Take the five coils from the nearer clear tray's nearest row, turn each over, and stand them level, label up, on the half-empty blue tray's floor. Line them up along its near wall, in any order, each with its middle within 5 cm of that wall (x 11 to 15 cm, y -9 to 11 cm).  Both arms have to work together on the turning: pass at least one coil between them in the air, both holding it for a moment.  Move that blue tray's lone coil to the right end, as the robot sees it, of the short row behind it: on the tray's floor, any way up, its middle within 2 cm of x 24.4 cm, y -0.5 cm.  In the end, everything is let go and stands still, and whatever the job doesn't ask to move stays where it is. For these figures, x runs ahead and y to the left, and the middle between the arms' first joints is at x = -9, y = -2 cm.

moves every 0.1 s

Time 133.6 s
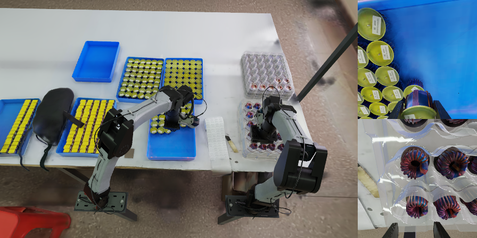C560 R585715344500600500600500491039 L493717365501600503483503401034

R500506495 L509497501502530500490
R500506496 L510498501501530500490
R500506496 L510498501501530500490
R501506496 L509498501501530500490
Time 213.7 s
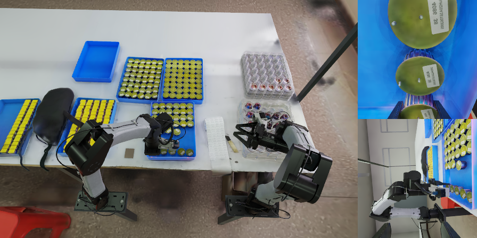C560 R554684344409509540507600494054 L470731340496600500499500400033

hold
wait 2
L501500500500500500514
L500500500500500500514
L500500500500500500509
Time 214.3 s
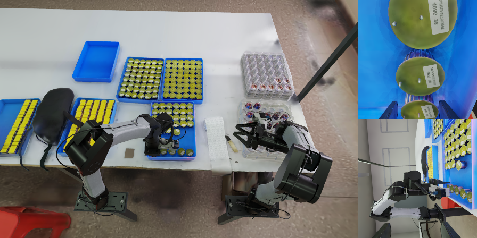C560 R554684344409509540507600494054 L470731340497600500499500400046

L501500500
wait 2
L503490503502500497500
L506480505505500494500
L508468507509500491500
L510457509512500488500
L506458508508500491500
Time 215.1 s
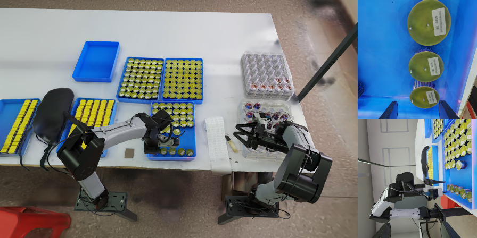C560 R554684344409509540507600494054 L472723342503600507500507400046

L501465505503500496500
L498466506498500502500
L499461510496501503500
L500464514497500502500
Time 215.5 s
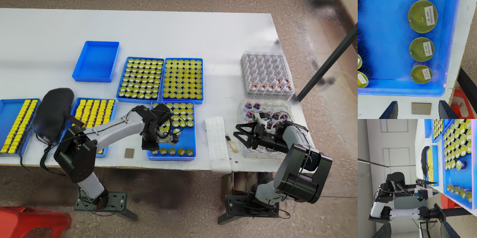C560 R554684344409509540507600494054 L470714342499600502498502400046

L498474513497500503500
L499484508
L502490508
L501492507
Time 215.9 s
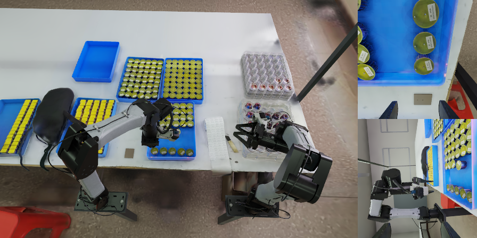C560 R554684344409509540507600494054 L470710343496600499498499400046

L500493506
L500493506
L500493506
L501494505
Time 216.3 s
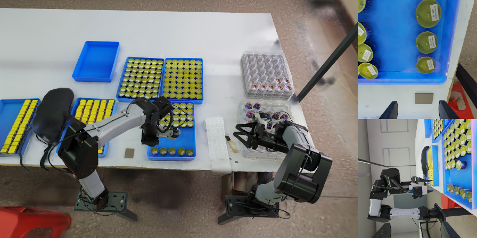C560 R554684344409509540507600494054 L470709344497600500498500400046

L500497502
hold
hold
hold
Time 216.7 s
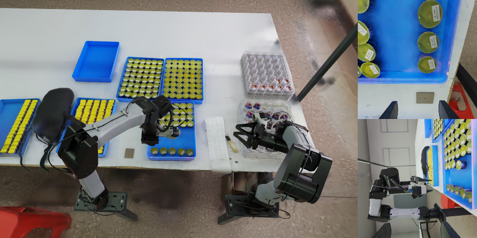C560 R554684344409509540507600494054 L470708344497600500498500400046

hold
hold
hold
hold
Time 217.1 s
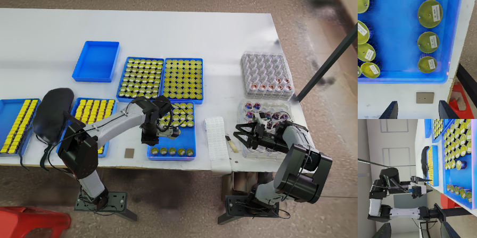C560 R554684344409509540507600494054 L470708344497600500498500400046

hold
hold
hold
hold
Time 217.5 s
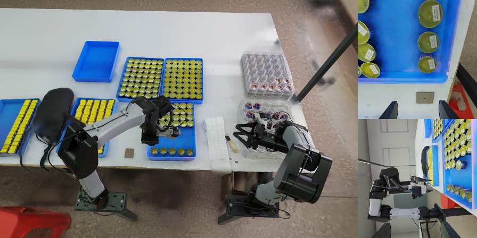C560 R554684344409509540507600494054 L470708344497600500498500400046

hold
hold
hold
hold
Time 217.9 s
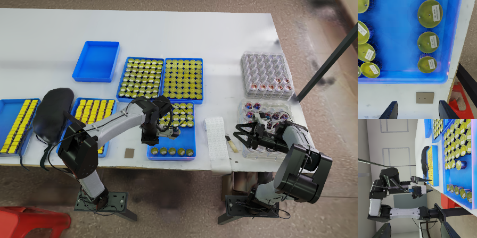C560 R554684344409509540507600494054 L470708344497600500498500400046

done
